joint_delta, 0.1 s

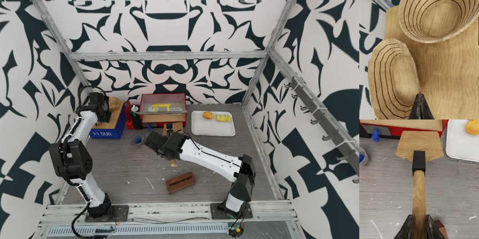R joints 62 97 95 -70 31 52, 248 -21 213, 57 -2 -82, 7 -100 7, 19. L joints 6 107 95 -43 -17 18, 477 405 180, 52 35 -78, 0 -91 -41, 2. Camera -120 -47 884, 63 -1 -78, -2 -100 0

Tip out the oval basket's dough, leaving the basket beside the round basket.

R540456437541519555481 L500500500500500500498
